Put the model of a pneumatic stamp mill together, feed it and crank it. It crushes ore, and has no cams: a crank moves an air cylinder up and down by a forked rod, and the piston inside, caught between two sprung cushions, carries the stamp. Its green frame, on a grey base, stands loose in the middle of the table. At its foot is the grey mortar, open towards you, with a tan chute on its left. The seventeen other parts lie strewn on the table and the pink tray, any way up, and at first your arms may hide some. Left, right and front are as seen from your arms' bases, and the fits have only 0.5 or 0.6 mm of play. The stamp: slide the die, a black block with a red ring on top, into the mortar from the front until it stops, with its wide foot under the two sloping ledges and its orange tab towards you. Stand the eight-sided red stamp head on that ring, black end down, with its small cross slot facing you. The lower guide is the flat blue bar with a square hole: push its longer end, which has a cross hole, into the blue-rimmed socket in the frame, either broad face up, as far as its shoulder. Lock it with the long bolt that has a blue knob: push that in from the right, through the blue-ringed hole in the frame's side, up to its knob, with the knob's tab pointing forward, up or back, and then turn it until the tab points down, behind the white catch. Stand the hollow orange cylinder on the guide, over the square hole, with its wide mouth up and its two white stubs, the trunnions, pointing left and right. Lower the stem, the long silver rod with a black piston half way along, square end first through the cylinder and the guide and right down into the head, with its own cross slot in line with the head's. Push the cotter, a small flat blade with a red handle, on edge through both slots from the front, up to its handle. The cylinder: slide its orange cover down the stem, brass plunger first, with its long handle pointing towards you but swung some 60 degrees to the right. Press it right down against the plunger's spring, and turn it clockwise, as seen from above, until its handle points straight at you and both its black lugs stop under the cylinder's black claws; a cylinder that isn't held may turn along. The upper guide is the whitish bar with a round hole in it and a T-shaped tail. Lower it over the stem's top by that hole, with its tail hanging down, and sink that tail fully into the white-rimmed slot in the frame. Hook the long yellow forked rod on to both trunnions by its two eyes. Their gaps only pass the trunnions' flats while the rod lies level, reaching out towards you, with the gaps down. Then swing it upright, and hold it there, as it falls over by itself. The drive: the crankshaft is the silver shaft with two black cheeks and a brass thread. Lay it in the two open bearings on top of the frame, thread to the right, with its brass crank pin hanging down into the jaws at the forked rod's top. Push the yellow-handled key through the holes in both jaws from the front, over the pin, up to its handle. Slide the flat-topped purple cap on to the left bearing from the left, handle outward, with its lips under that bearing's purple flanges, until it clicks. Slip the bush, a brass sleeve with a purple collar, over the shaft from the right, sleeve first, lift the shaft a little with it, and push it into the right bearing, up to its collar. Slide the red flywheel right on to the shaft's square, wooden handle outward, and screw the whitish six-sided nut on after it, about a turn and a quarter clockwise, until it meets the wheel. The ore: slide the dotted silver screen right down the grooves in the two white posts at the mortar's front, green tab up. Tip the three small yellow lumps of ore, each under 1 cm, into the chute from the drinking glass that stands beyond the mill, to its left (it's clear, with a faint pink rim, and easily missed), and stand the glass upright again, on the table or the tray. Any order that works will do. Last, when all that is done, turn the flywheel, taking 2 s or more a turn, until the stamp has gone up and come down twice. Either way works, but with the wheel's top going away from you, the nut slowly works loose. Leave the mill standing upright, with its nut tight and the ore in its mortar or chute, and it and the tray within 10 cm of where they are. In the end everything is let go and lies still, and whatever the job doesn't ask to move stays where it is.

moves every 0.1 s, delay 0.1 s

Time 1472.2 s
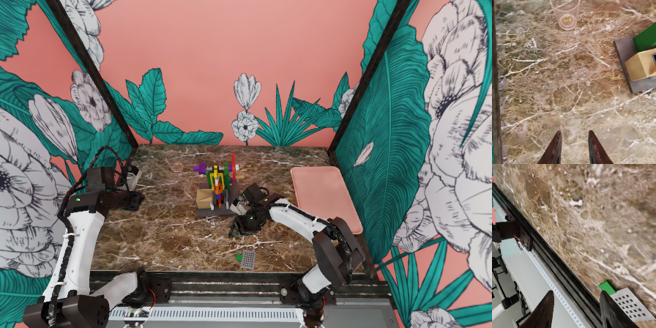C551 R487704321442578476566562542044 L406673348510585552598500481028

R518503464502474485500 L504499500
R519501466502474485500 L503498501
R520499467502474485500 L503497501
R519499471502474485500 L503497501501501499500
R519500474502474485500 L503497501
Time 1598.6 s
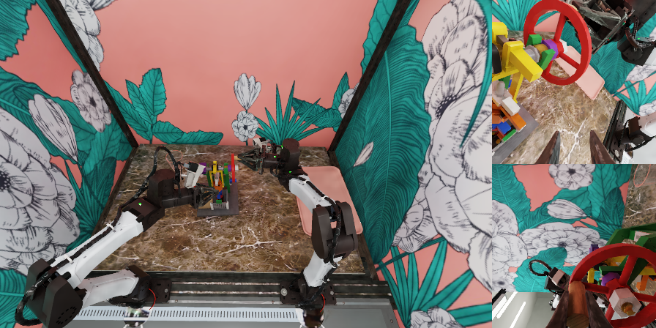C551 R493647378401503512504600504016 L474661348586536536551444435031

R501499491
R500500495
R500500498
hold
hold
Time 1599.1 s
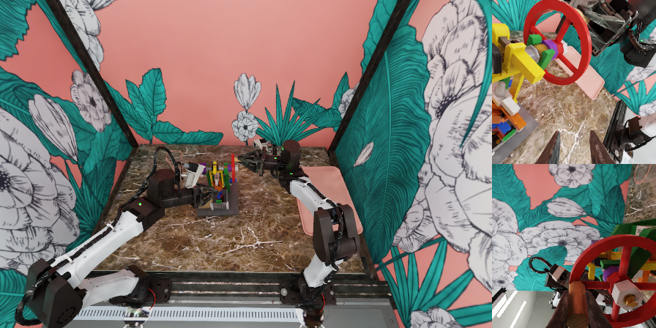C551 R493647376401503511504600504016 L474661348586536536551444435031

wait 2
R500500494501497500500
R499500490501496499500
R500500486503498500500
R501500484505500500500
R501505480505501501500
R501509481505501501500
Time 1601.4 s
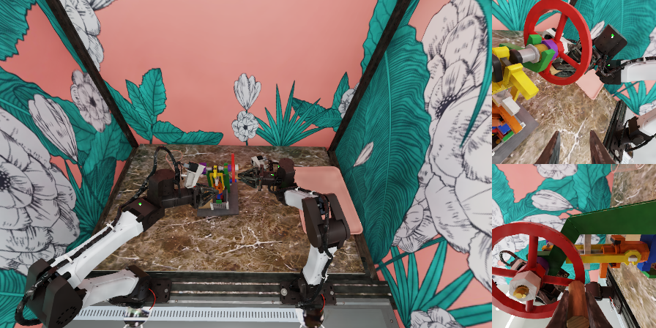C551 R493671375400504506504600504016 L474661348586536536551444435030

R498494533498502499500
R498488530
R498483527
R499472520502501500500
R499463513504500501500
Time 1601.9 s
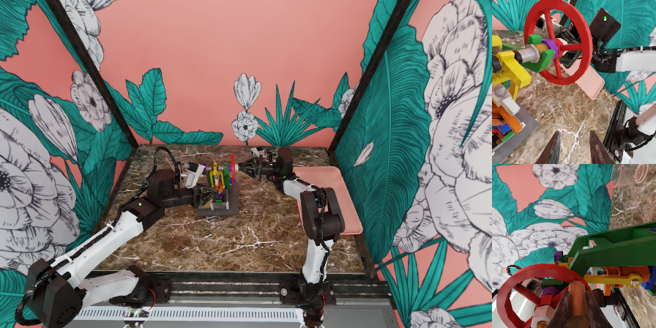C551 R492667385400505508505600501016 L474661348586536536551444435030

R499462506504500501500
R499461501503499500500
R498462494
R496461489502500500500
R497469482502500500500
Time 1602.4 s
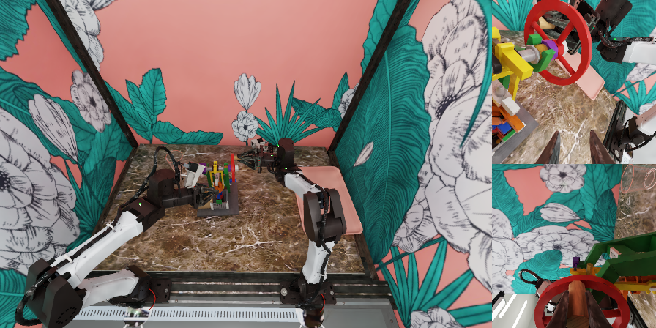C551 R492657387401505509505600502016 L474661348586536536551444435030

R498478478500499500500
R498485474
R499492474
R500495474500500500500
R500496474502500500500
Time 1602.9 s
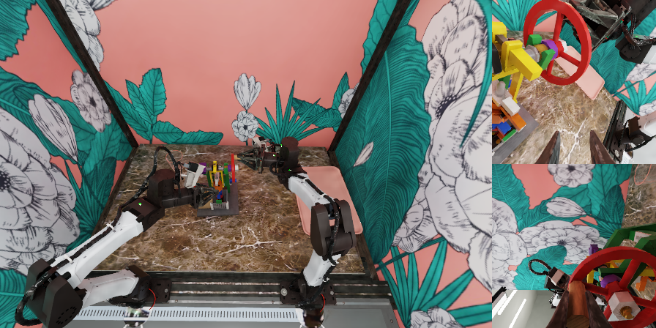C551 R493647378400504509504600504016 L474661348586536536551444435030

R500501475
R500504477503501501500
R499509480504501501500
R499512482504501501500
R499516487504501501500
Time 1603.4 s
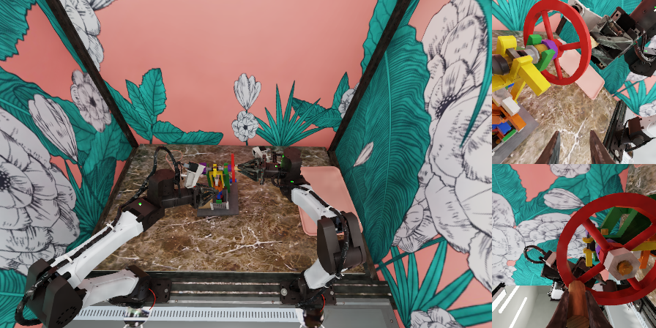C551 R493651367400504508504600503016 L474661348586536536551444435030

R499518489504501501500
R499522495503501501500
R498525500502501500500
R499523505503500501500
R499526508
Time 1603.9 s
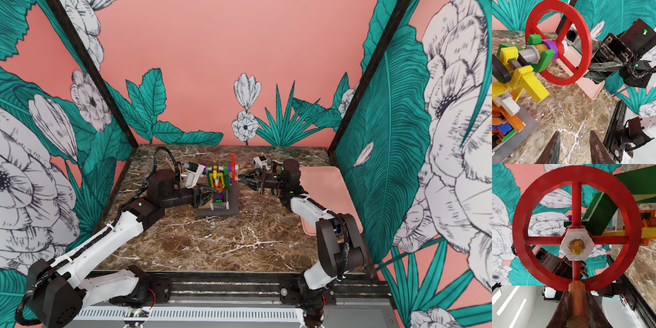C551 R494659364401504509505600503016 L474661348586536536551444435030

R498526513
R498523517
R498520521
R499516523
R499511522
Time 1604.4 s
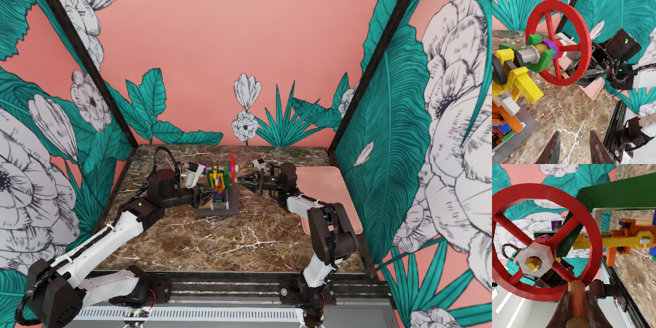C551 R493668367400504508504600503016 L474661348586536536551444435030

R499507521
R499505519
R498504519
R498504519
R498503518
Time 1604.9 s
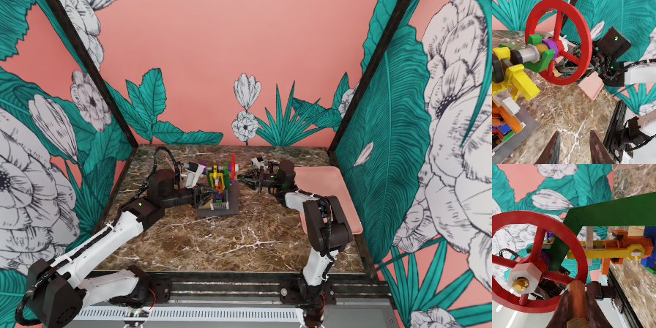C551 R493670372400504507504600504016 L474661348586536536551444435030

R498502518
R498501519
R498501517
R498501515
R498500513
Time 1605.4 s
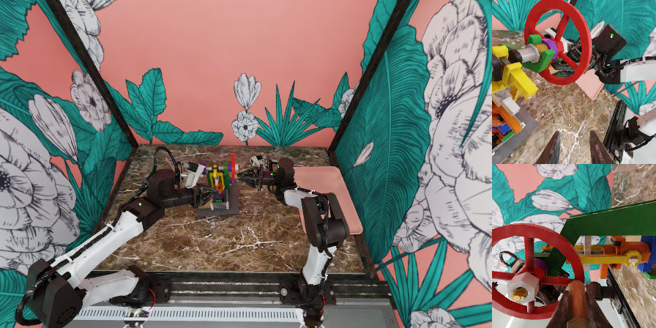C551 R492671374400504506504600504016 L474661348586536536551444435030

R498500512
R498500512
R498500512
R498500512
R498500512
R499500510
R499500507
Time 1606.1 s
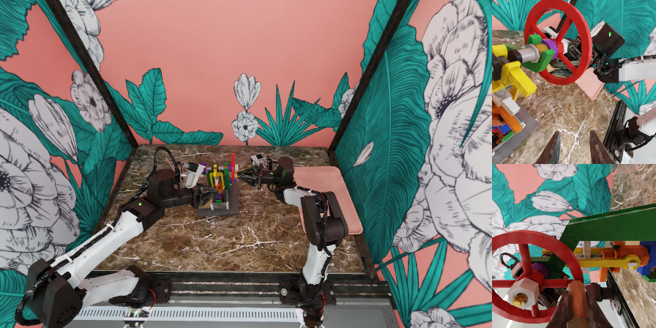C551 R492671376400504506504600504016 L474661348586536536551444435030

R499500504
R499500503
R499500503
R499500503
R499500502
hold
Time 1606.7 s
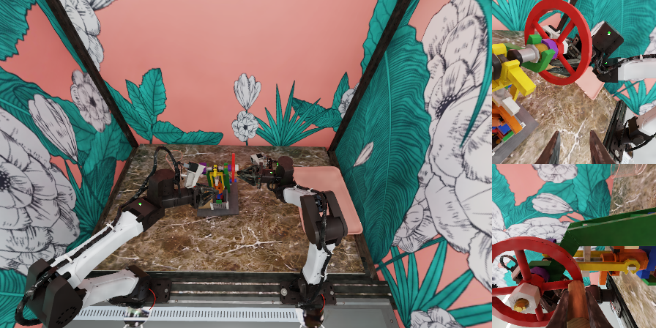C551 R492671377400504507504600504016 L474661348586536536551444435030

hold
hold
hold
R500500499500500500520
R500500499500500500520
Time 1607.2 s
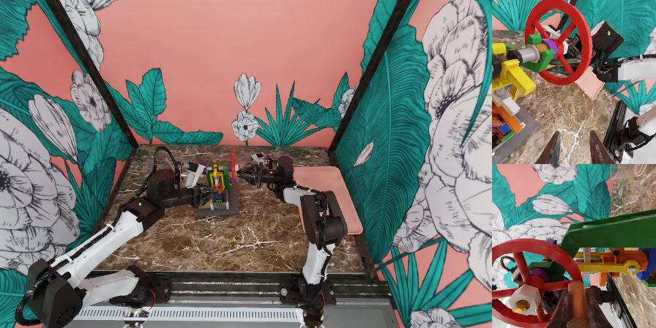C551 R492671377400504508504600504020 L474661348586536536551444435030

R501501499500500500511
R503501500
R503501500
R503501500
R503501500
R503501500
R503501500
R503501499
R503501499
R503501499
R503501500
R502501499
hold
hold
R502501499
R502501499
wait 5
R506501498
R511501497
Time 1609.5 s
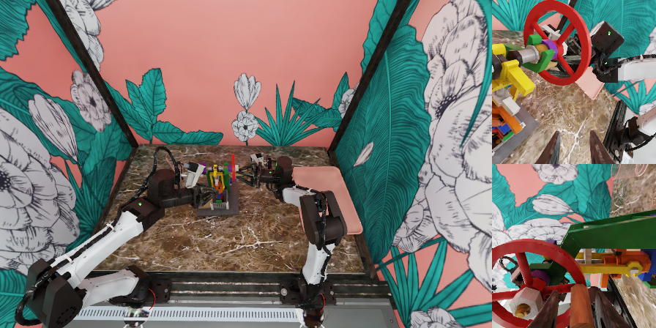C551 R491671377400503508504600504036 L474661348586536536551444435030

R519501497
R524500497
R517498496
R516495494
R513494492
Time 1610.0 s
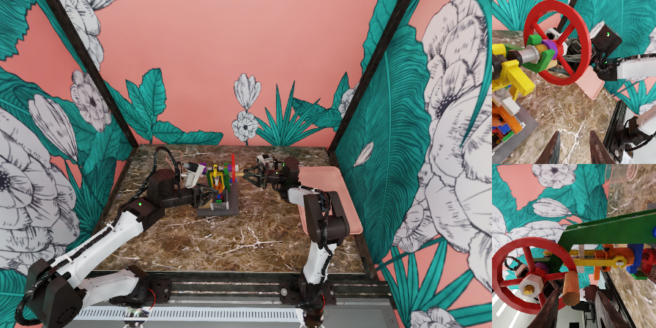C551 R499673378401504510504600502036 L474661348586536536551444435030

R514493492
R512492493
R510492494
R508493493
R509494493
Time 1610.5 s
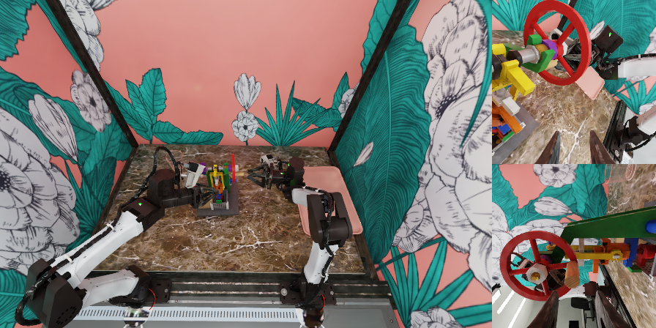C551 R503672378400504509504600503036 L474661348586536536551444435030

R510495494
R507494494
R506494494
R505494494
R504494495
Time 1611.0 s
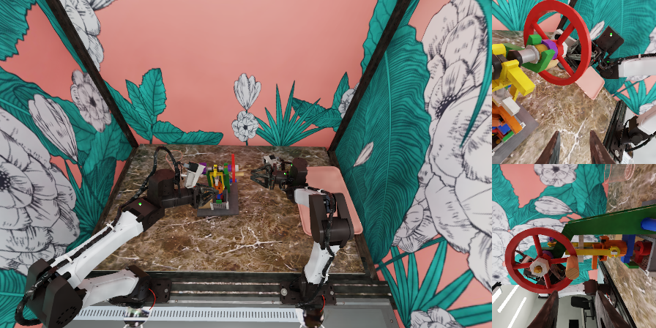C551 R506672377400503508504600503036 L474661348586536536551444435030

R503494495
R501494495
R501495495
R501495496
R501495496
R501495496
R501495496
R501495496
R500495497
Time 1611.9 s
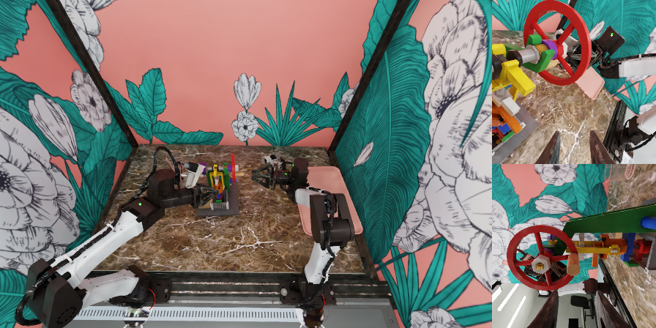C551 R507672376400503508504600504036 L474661348586536536551444435030

R500497498
hold
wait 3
L503502503500500502500
L505503505501500505500
L511501507503499511500
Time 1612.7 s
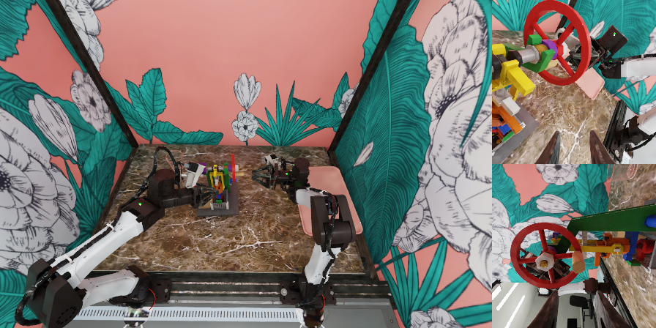C551 R507671376400503508504600505036 L474660348586536536551444434030

L515501508504497517500
L515503508505496522500
L512508508505495526500
L506516510505494529500
L501522509505493531500
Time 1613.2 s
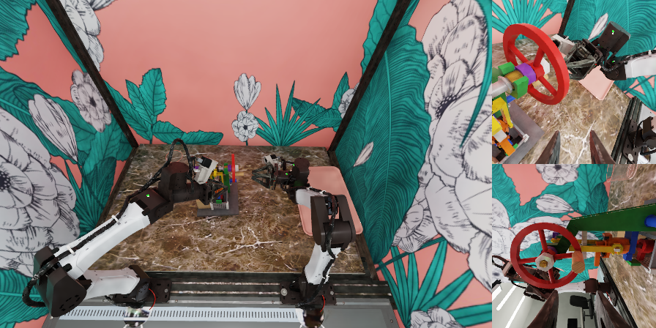C551 R507671376400503508504600505036 L484655349580545540558461429030

L496526509505493532500
L492526509505493532500
L490525510505494532500
L488525510505494531500
L487522507503495525500
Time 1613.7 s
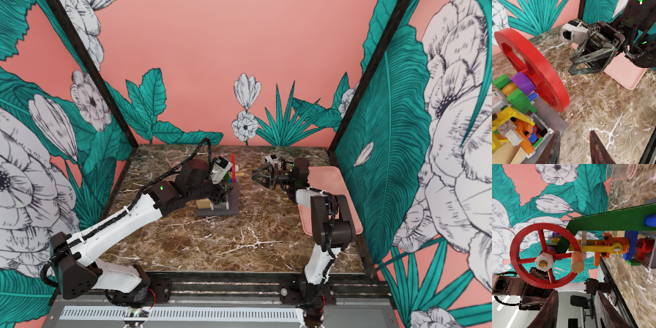C551 R507671376400503508504600504036 L488658352560563549570488429030

L486521506503496524500
L485519506504496524500
L488517506504497524500
L489518505504498523500
L488517504503498521500
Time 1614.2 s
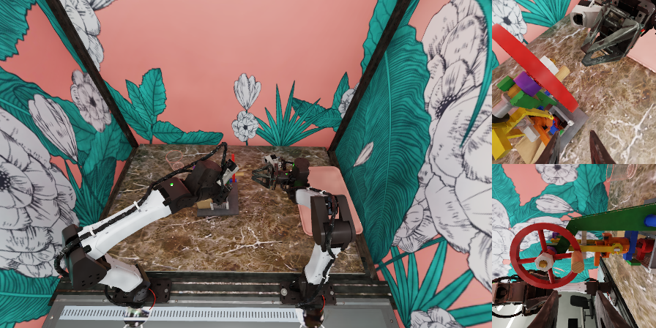C551 R507671376400503508504600504036 L488662353543571555571511430030

L488516503502498519500
L489513502501498515500
L490511502500498513500
L491510501499498510500
L492510501499498508500
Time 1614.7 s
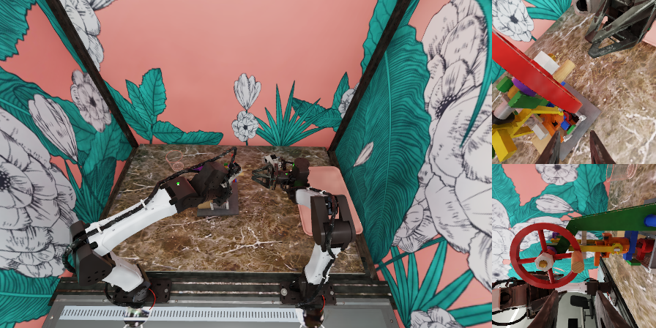C551 R507671376400503508504600504036 L487665354533574558569523431030

L493510500498498507500
L494510499498498506500
L494510499498498506500
L494510499498498506500
L494510499498498505500
L494510499498498505500
L494510499497498505500
L494510499497498505500
L494510499497498505500
L494510499498498505500
L494510499498498505500
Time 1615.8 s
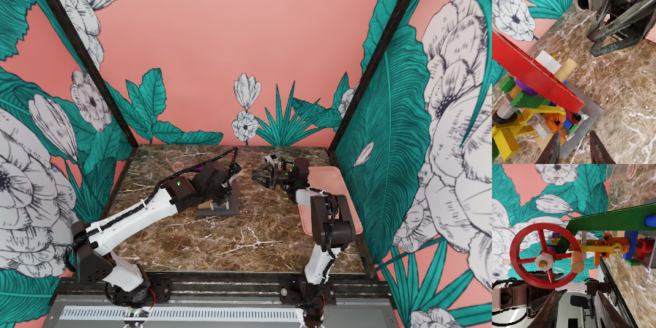C551 R507671376400503508504600504036 L487665354532575559568525431030

L495509500498498505500
L496508500498498505500
L496508500498499504500
L496507500498499504500
L496506499499499503500
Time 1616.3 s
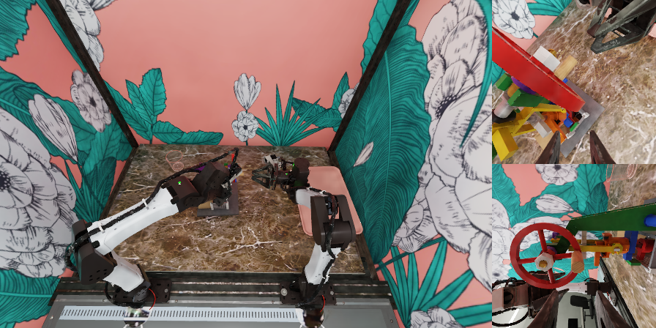C551 R507671376400503508504600504036 L486666354530575558568526431030

L496506499499498503500
L496506500499499503500
L496506500499499503500
L496506499499499503500
L496506499498499503500
L496506500498498503500
L496506499498498503500
L496506500499499503500
L497505500499499503500
L497505500499499503500
L497505500499498503500
L497505500499498503500
L497505500499499503500
L497505500499499503500
L497505500499499503500
L497506500499499503500
L497505500499499503500
L497505500499499503500
L497505500499498503500
L497505500499498503500
L497505500499499503500
L497505500498499503500
L497506500498499503500
L497506500498499503500
L497506500498499503500
L496506500498499503500
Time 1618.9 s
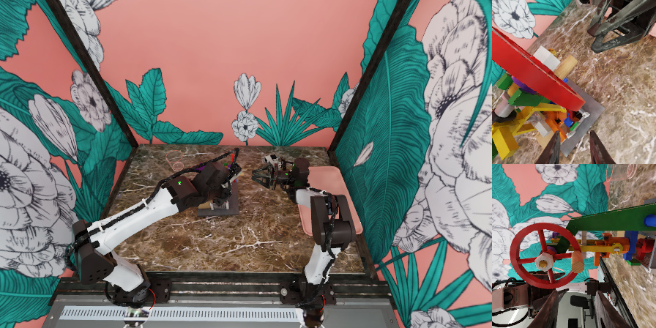C551 R507671376400503508504600504036 L486666354530576558568526431030

L496506500498499503500
L497506500498499503500
L497506500498499502500
L497506500498499502500
L489506493498498503500
L482506486498498503500
L473505478497498503500
L466503471497498503500
L465500471497497503500
L468501473497497504500
L473506478496497505500
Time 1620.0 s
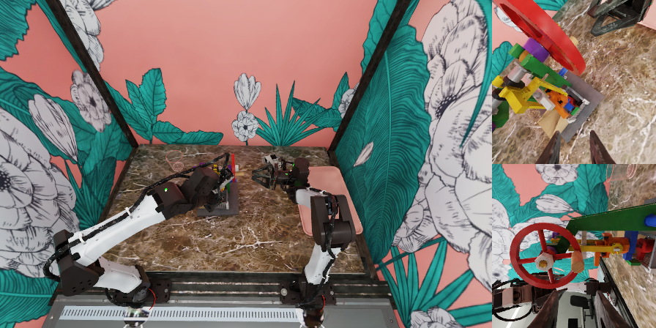C551 R507671376400503508504600504036 L479664347530576558568526431030

L475510481496497506500
L477511484496497505500
L479510485497497505500
L482508488497497504500
L489503493499498503500
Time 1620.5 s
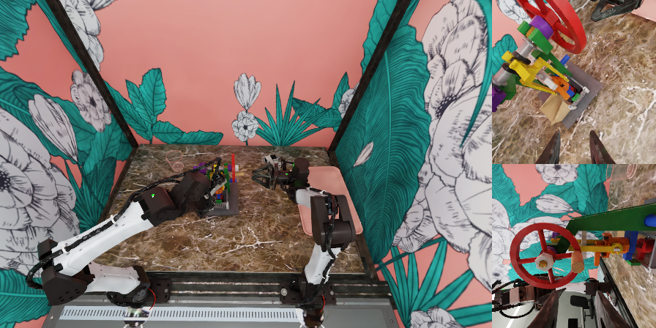C551 R507671376400503508504600504036 L473663342529577557568526431030

L494499498500499501500
L495500499
L495500498
L495500498
L495500498
L495500498
L495500498
L495500499
L495500499
L496502499
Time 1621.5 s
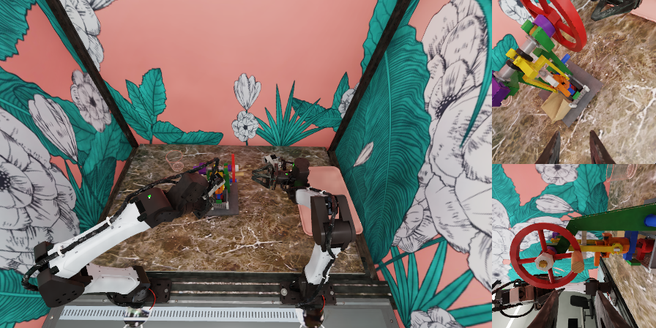C551 R507671376400503508504600504036 L472662341529577557568526431030

L497502500
L497502500
L497502500
L497502500
L497502500
L497502500
L497502500
L498501500
hold
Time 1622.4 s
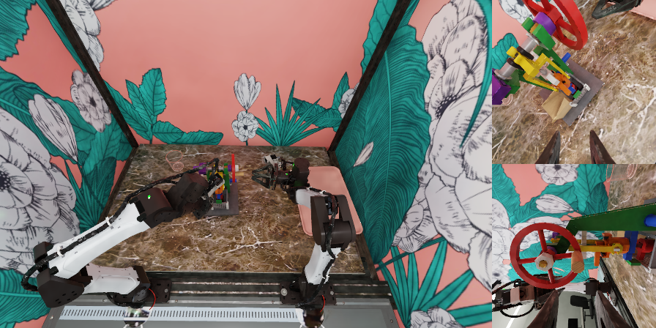C551 R507671376400503508504600504036 L472662341528577557568526431030

hold
hold
hold
hold
hold
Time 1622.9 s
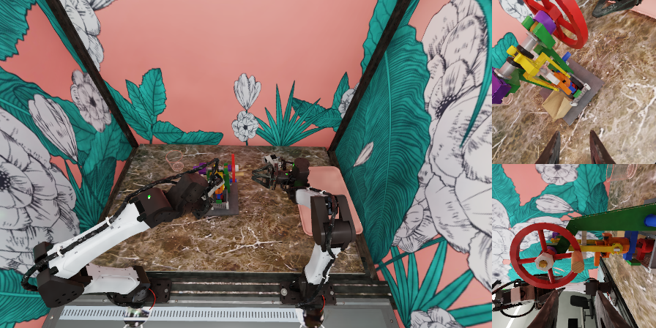C551 R507671376400503508504600504036 L472662341528577557568527431030

hold
hold
hold
hold
hold
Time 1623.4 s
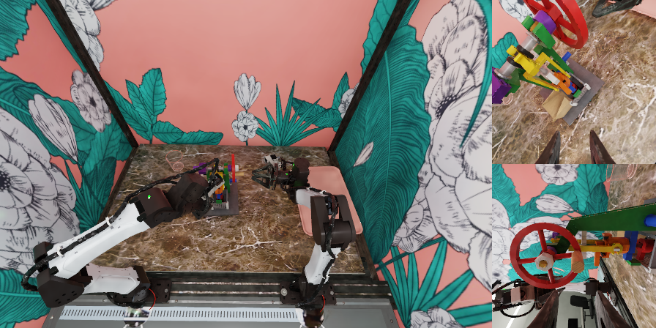C551 R507671376400503508504600504036 L472662341528577557568527431030

hold
hold
hold
hold
hold
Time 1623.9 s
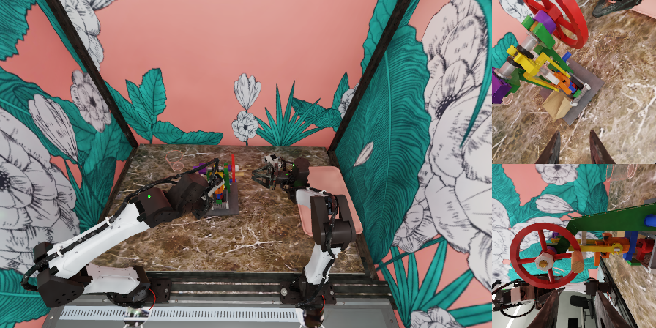C551 R507671376400503508504600504036 L472662341528577557568527431030

done
